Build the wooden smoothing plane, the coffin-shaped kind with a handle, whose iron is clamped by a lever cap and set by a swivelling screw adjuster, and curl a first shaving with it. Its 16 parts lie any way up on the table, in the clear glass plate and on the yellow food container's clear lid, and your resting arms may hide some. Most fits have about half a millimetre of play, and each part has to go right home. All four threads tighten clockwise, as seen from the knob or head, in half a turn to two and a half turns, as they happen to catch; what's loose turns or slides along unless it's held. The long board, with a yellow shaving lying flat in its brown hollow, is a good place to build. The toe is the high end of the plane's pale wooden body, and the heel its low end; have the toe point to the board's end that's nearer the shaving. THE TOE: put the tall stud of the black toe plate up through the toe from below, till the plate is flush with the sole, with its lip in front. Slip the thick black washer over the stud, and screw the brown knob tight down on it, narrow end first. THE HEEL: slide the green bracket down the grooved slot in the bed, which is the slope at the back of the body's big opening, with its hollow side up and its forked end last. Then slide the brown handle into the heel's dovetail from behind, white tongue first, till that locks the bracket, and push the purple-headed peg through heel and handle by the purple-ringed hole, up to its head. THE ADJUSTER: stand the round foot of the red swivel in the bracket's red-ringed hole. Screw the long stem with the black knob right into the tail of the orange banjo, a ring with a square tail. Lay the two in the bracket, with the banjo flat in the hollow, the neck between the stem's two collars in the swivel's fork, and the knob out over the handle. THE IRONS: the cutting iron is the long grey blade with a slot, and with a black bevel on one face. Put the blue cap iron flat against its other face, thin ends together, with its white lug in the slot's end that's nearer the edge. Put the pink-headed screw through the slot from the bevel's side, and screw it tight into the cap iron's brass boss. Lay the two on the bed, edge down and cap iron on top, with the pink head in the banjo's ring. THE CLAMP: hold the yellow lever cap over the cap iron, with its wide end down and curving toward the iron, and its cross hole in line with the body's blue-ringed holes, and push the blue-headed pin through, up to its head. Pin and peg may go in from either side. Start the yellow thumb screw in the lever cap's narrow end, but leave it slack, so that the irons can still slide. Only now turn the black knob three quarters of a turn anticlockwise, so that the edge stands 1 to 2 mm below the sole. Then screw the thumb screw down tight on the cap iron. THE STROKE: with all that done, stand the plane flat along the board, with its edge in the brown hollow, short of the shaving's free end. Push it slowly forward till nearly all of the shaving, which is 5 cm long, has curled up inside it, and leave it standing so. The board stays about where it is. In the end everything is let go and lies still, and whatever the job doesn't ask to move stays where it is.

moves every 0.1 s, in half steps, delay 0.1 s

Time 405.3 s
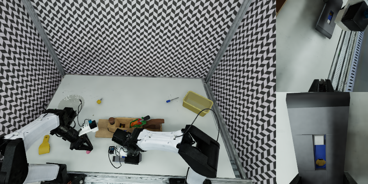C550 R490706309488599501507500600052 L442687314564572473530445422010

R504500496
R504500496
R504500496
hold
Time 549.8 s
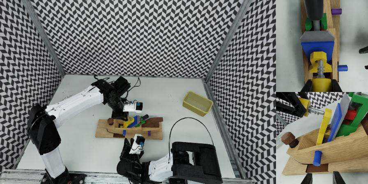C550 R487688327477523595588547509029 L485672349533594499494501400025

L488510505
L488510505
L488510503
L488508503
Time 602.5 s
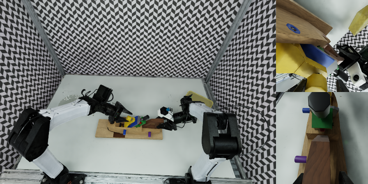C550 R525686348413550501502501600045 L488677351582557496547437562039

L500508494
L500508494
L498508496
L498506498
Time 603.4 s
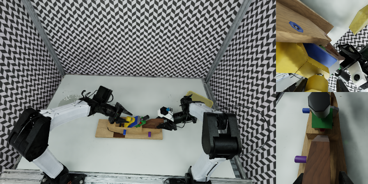C550 R525686348413550501502501600045 L488677350583556495546438563039

R498500496498506502489 L498502498500500502494
R498502494498506502460 L498502498500500502463
R498502490498504500465 L498502498500500502466
R500500494502502500479 L498502500500498502475
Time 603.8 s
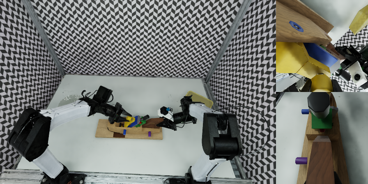C550 R525686348413549503505503600022 L488677350583556495546438563026

R500500496502502500479 L498502500500498502475
R500500496502500500479 L498502500500498502475
R500500496
R500500496
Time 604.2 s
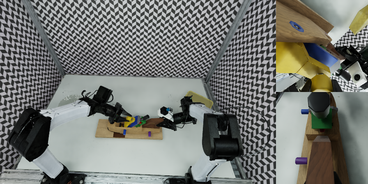C550 R525686348413549503505503600022 L488678350583556495546438563026

R500500496
hold
hold
hold
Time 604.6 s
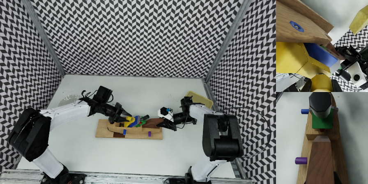C550 R525686348413549504505502600022 L488678350583556495546438564026

L502500500501500512490
L504500500501502522490
L504500500535528518490
L502500500569556511490
L502502502594578502490
L504500502608590499490
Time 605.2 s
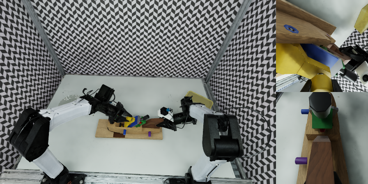C550 R525686348413549504505502600022 L488677350578563495559429539026

L504502502614596497490
L504500502618600497490
L504500504620602495490
L504500504622602495490
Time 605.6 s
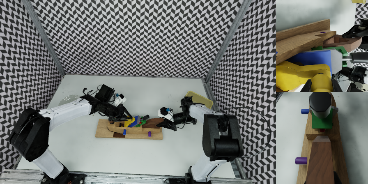C550 R525686348413549504505502600022 L488677350577564495560426470026

L504500504622602495490
L504498504622602495490
L504498504622602495490
L504498504622604495490
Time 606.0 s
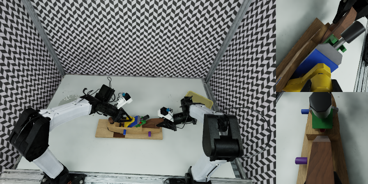C550 R525686348413549504505501600022 L488677350576564495529459413026

L506496504622604495490
L506496504622604493490
L506496504622604493490
L506496504622604493490
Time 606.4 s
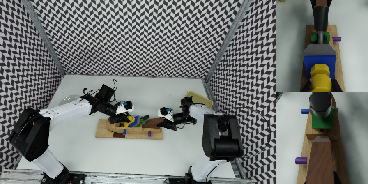C550 R525686348413549504505501600022 L488677350576565496482515403026

L506496504622604493490
L506496504622604493490
L506496502588576494490
L506496502554550496490
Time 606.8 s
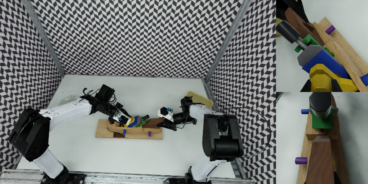C550 R525686348413549504505501600022 L489677350576565497445561442026

L506496502526528497490
L506496502514516497490
L506496502506510498490
L506496500502506498490
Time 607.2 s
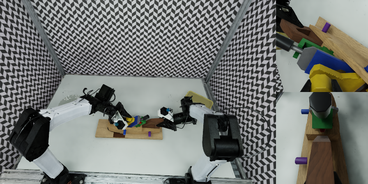C550 R525686348413549504505501600022 L489677350576565497441567456026

L506496500
L504496500
L504496500
L504494500
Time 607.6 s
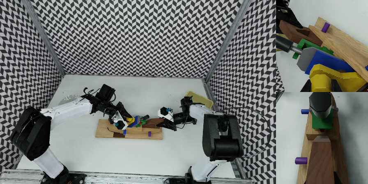C550 R525686348413549504505501600022 L489677350576565496440567457026

L502494500
L502494500
L502494500
L504494500
L502494500
L502496500
